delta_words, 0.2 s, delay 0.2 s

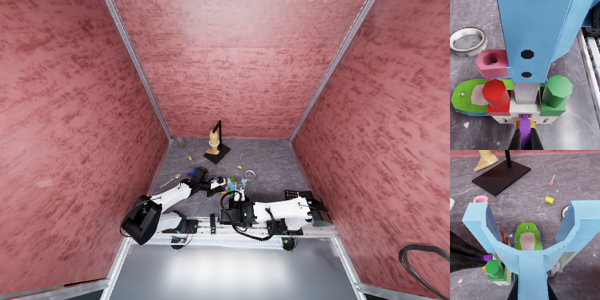R 73 698 272, -6 51 86, 100 3 5, 14. L -10 765 317, 84 54 4, 8 -5 -100, 8. Camera 873, 1 77 64, 100 -1 0

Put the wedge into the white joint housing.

R left 15 up 4 near 2 tipleft 5 close 14 L right 4 tipright 5 close 8
